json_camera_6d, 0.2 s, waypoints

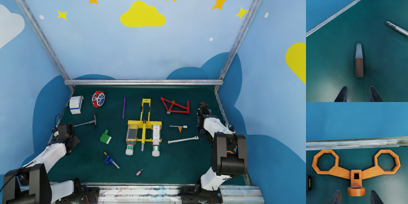R 386 213 852, 71 47 53, -6 78 -62, 39. L -496 242 862, -48 21 85, 62 -61 50, 29. Camera 871, 0 -63 -78
{"right": {"position": [0.386, 0.213, 0.852], "rotation": [0.707, -0.409, -0.578, -0.056, 0.782, -0.621], "gripper": 0.039}, "left": {"position": [-0.496, 0.242, 0.862], "rotation": [-0.625, -0.764, -0.159, 0.618, -0.609, 0.498], "gripper": 0.029}}

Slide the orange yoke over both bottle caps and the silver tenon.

{"right": {"position": [0.390, 0.217, 0.856], "rotation": [0.707, -0.408, -0.577, -0.053, 0.784, -0.619], "gripper": 0.038}, "left": {"position": [-0.496, 0.242, 0.862], "rotation": [-0.624, -0.765, -0.157, 0.619, -0.607, 0.498], "gripper": 0.028}}
